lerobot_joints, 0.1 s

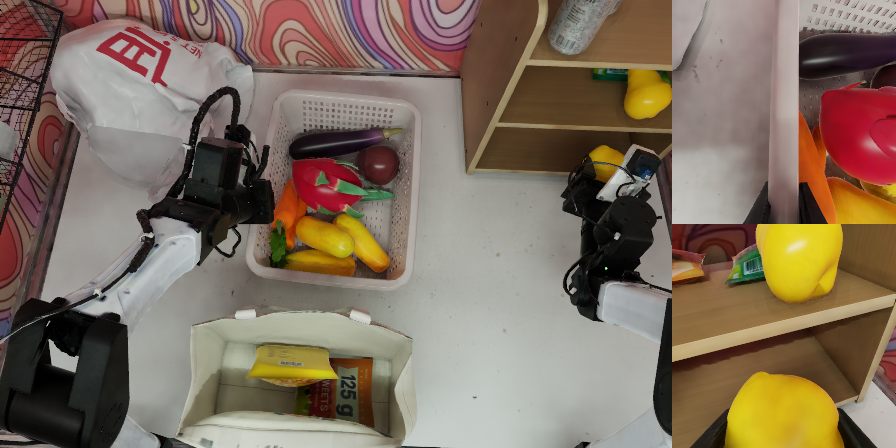R joints -5 105 40 53 11 7, 475 -379 132, 94 -28 -21, -30 -95 -9, 59. L joints -14 100 62 -15 8 -16, 425 175 92, 55 -27 -79, -8 -96 27, 15. Camera 32 44 905, 39 1 -92, 4 -100 1
{"right_j1.pos": -4.8, "right_j2.pos": 105.0, "right_j3.pos": 40.0, "right_j4.pos": 52.8, "right_j5.pos": 10.6, "right_j6.pos": 7.1, "right_grip.pos": 66, "left_j1.pos": -14.4, "left_j2.pos": 99.9, "left_j3.pos": 62.5, "left_j4.pos": -14.9, "left_j5.pos": 7.7, "left_j6.pos": -16.0, "left_grip.pos": 17}

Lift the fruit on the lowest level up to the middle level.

{"right_j1.pos": -0.3, "right_j2.pos": 99.7, "right_j3.pos": 39.7, "right_j4.pos": 56.5, "right_j5.pos": 18.3, "right_j6.pos": 6.5, "right_grip.pos": 60, "left_j1.pos": -14.4, "left_j2.pos": 99.9, "left_j3.pos": 62.5, "left_j4.pos": -14.9, "left_j5.pos": 7.7, "left_j6.pos": -16.0, "left_grip.pos": 11}
